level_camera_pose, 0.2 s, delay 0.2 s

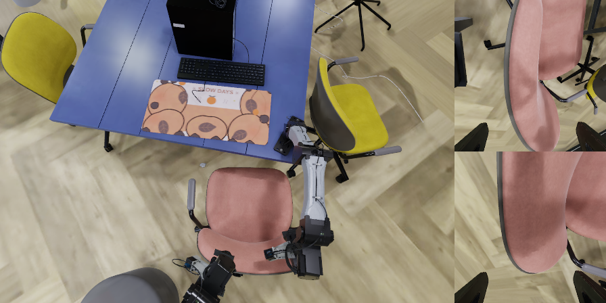R 233 946 -37, 0 97 -25, -17 25 95, 89. L -13 964 -74, 23 93 29, 27 -35 90, 92. Camera 1074, 0 94 34, 100 0 0
R558736241500597475483525595089 L497741232523593529527465590092

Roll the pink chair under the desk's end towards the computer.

R563741241506597477482524595089
